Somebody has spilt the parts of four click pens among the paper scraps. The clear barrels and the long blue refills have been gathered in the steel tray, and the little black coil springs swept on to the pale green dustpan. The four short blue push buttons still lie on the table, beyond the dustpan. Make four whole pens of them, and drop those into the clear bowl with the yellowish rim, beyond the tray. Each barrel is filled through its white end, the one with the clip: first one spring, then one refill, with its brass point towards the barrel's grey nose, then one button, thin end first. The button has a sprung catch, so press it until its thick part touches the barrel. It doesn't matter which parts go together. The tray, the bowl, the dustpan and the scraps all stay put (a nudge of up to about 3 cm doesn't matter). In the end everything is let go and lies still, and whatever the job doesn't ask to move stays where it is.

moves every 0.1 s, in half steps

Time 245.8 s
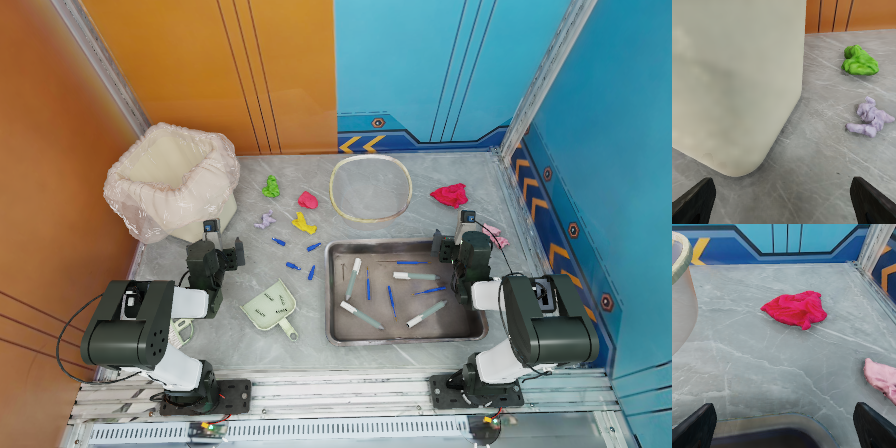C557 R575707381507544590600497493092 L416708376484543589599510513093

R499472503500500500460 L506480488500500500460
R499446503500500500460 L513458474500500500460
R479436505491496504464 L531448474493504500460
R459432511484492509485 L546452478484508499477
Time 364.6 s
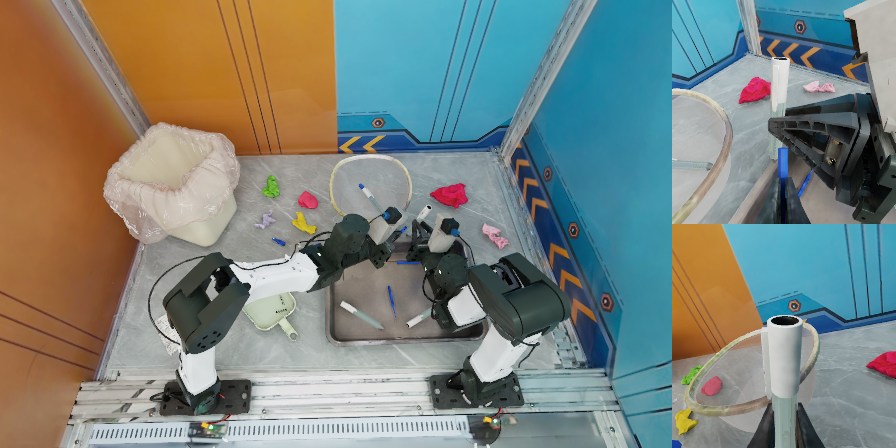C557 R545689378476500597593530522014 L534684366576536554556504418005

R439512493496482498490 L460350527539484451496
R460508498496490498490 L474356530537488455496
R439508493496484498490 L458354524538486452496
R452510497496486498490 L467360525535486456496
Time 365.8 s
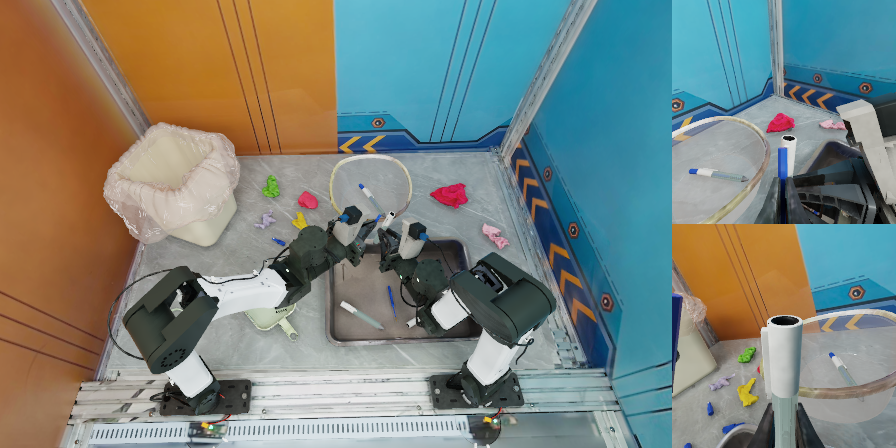C557 R522688371454499589584531544014 L517671365575510565565502424005

R414522467494476495490 L412358488543484449496
R439516479494482495490 L433358495542486452496
R465516492494492495490 L455364502538488457496
R461520486494490495490 L464384501534490462496
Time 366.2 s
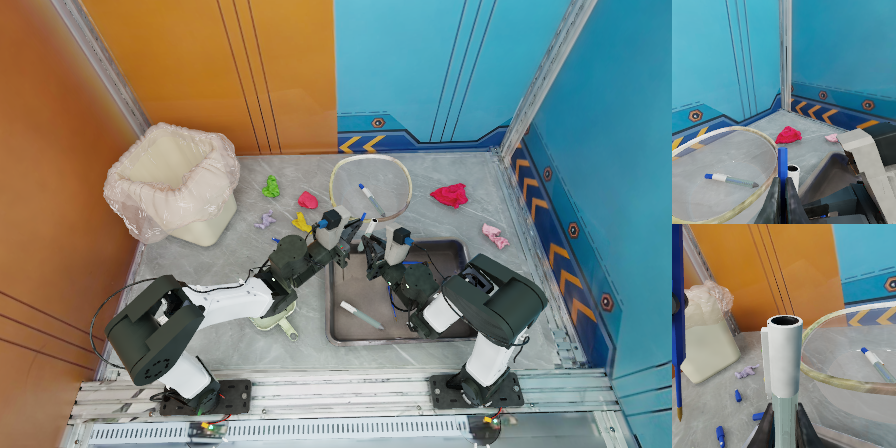C557 R513688366446498584580531552014 L510665363574499568568501426005

R441522470493482493490 L460402498532490466496
R428522462493478493490 L458408495531490467496
R440522469493482493490 L460404498531490467496
R451526475493486493490 L466402499531492467496
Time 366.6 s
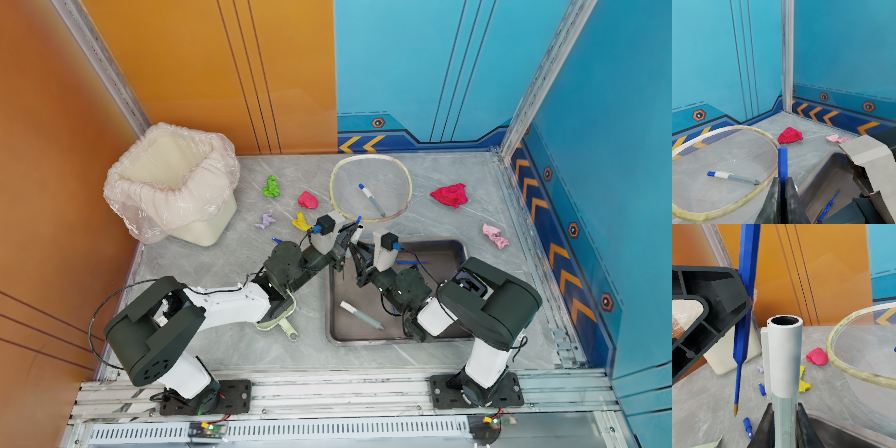C557 R505687361438497578574531560014 L508667361573496568568501427005

R458530478492488491490 L470404502529492468496
R461530478492488491490 L472408502528492471496
R465524481494490492490 L475412503527492472496
R463522482494488492490 L478414503527492472496
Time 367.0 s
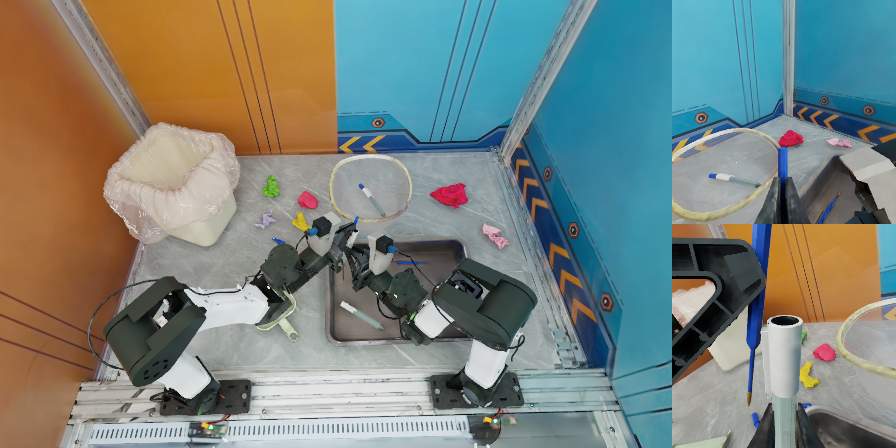C557 R502688359437498577573532561014 L506666361572494569569500427005

R461522478494486492490 L479416505525492473496
R459520475496484491490 L479418505526492475496
R457522473495484489490 L481422504525494476496
R454522471495482489490 L481426504525494476496
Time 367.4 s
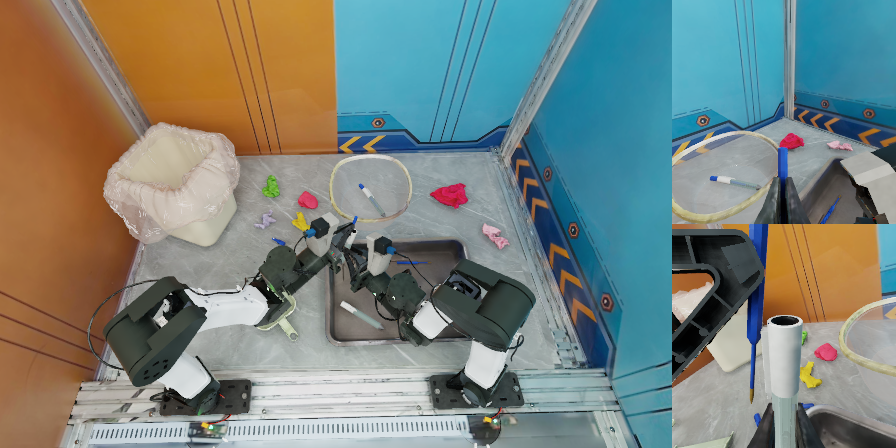C557 R501688358437498578573533560014 L506665360572492569569500428005

R454524471495480489490 L482426505523494477496
R454524471496480488490 L483428507523494477496
R456526472496480488490 L484428509521494478496
R456526472495478486490 L484430509521494478496
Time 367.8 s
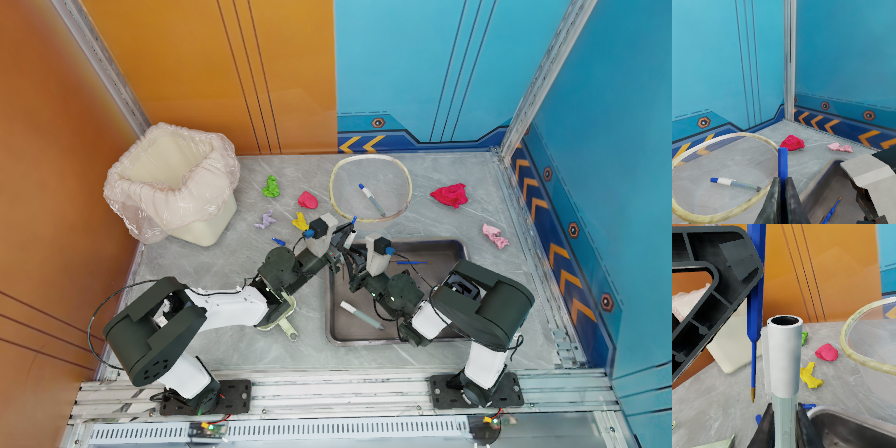C557 R501687358438498578573533560014 L505665360572491569569500428005

R457524473496478488490 L484430509521494478496
R459524472496478488490 L486430507521494478496
R460524474496480488490 L487434506520494479496
R469526480496484488490 L491442504518496483496
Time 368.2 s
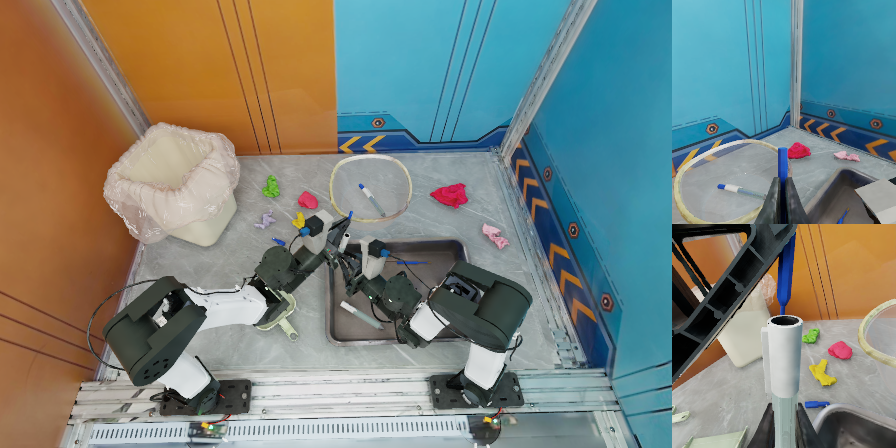C557 R496687354431497572568532566014 L503662362569486571572500430005

R484526494496492488490 L501452497514500485496
R503530508494502487490 L502454496513502486496
R509530513492506488490 L501458494512502489496
R511528512492508491490 L501468494509502492496
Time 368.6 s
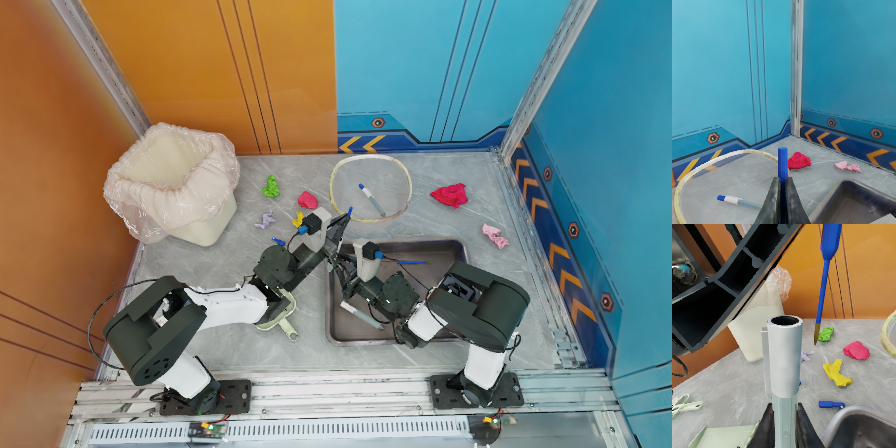C557 R494687352427497569565530570014 L503658362568481571572500430005

R510528510492506491490 L501480494507502495496
R510524510492506491490 L501488494
R508520509493506493490 L501494497
R507512507495506496490
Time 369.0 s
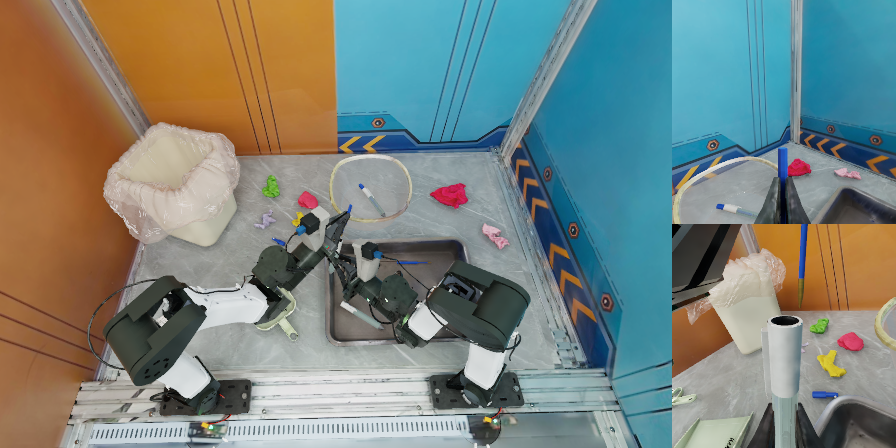C557 R494691353428502570567530568014 L503656362568478570572500430005

R505502504
R501496502
R500494500
R499494498
